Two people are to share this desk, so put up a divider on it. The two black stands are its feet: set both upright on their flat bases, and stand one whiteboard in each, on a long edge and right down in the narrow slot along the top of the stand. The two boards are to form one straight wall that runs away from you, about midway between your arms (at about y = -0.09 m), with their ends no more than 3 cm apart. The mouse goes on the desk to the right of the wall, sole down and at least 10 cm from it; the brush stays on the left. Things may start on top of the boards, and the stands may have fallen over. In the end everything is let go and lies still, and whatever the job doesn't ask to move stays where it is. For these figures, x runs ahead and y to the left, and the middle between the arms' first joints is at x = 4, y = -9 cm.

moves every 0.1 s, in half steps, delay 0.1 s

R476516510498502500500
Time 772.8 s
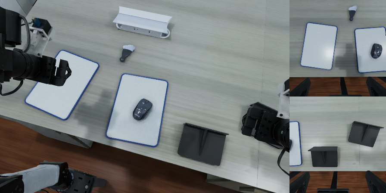C566 R578631286509590543596503474094 L436629326512589545597500474095

R453530518496506501500
R451532517496506501500
R451530517500512500500
R451526519502516500500
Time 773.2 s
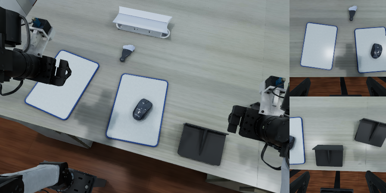C566 R570637289507592540597504475094 L436629326512589545597500474095

R438532524502516500500
R461520518502516500500
R464524520502518500495
R458528523501520498495
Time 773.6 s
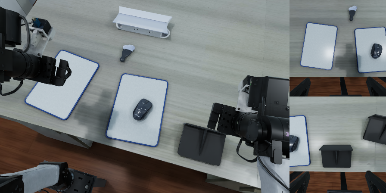C566 R561641292507592539596504471093 L436629326512589545597500474095

R441542528498516499500
R460532521498514499500
R465534524498518499500
R459536525500518498500
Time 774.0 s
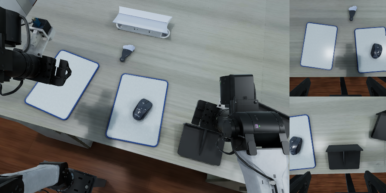C566 R552647296508593537595504468090 L436629326512589545597500474095

R439544528498516499500
R460536521498514499500
R462534522498516499500
R457534524500518498500
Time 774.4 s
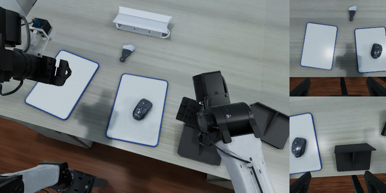C566 R543653299509593535593504464090 L436629326512589545597500474095

R439544528498516499500
R456534522498514499500
R460534523498514499500
R457530524500516498500
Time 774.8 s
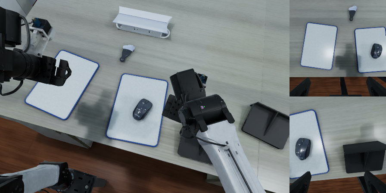C566 R533659302509594531592504461090 L436629326512589545597500474095

R439538528500514498500
R455526524501512498500
R456520528503512497495
R453516533504514499495
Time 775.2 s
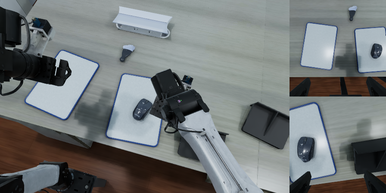C566 R525667305510596528590503457088 L436629326512589545597500474095

R437526537502514500500
R453522527501512498500
R455526524500512498500
R451524527501512498500
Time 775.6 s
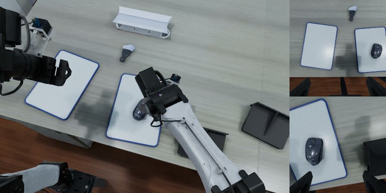C566 R515672309510596526589503454086 L436629326512589545597500474095

R438528532501512498500
R454524522499510496500
R461524518499510496500
R470516518499510496500
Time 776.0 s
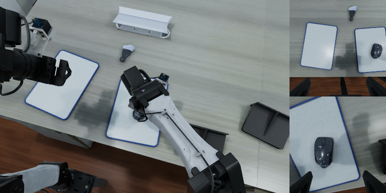C566 R506677313510596525587503451086 L436629326512589545597500474095

R465516517499510496500
R468520512499508494500
R479516505499506494500
R485512504499506494500
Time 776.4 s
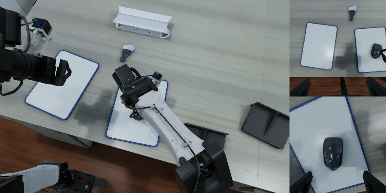C566 R500680316510596524585505448086 L436629326512589545597500474095

R489508505499504494500
R487508505499504494500
R488510503498502492500
R490510501496502493500
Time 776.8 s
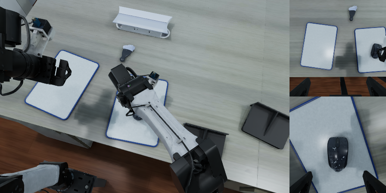C566 R497682318509596525584506447086 L436629326512589545597500474095

R489510499496502493500
R495508497496504493500
R499506494496502493500
R504504493496502491500
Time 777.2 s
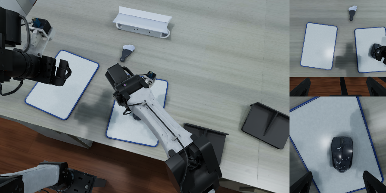C566 R495683318509597525584506446086 L436629326512589545597500474095

R504502493496500493500
R504502493496500493500
R504504493498500492500
R504504493498500492500
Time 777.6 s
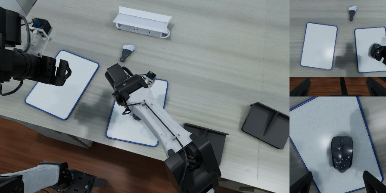C566 R495683318510597524584505446086 L436629326512589545597500474095

R505502495499500494500
R506500499
R504498501
hold
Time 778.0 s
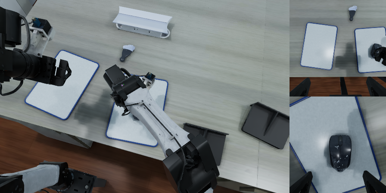C566 R496683317512597523584502446086 L436629326512589545597500474095

hold
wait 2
R507520504500502500500
R513540509500504500500
R518558512
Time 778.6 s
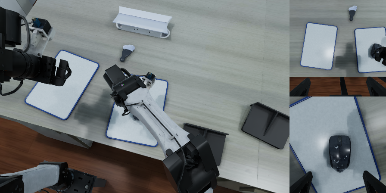C566 R496684317513596523584502446086 L436629326512589545597500474095

R519572510500506498500
R520570513500504500495
R517562516500504502495
R513552517
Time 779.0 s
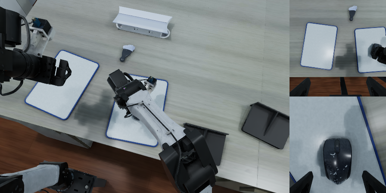C566 R498693318514597522583500444081 L436629326512589545597500474095

R508548516
R507538511500500502489
R505526505500498500489
R506518500500498500494
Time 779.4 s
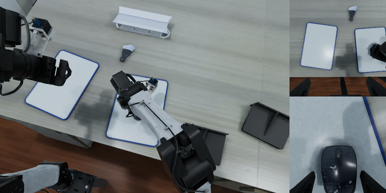C566 R498697320514596523582502443071 L436629326512589545597500474095

R508514498
R510514498498498499475
R510512498498498499475
R508510498498498499487
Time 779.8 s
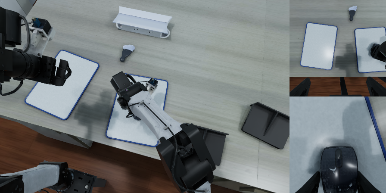C566 R498698320514596523582502443054 L436629326512589545597500474095

R508510498498498500493
R508510498498500500493
R507510496498500500493
R507492496
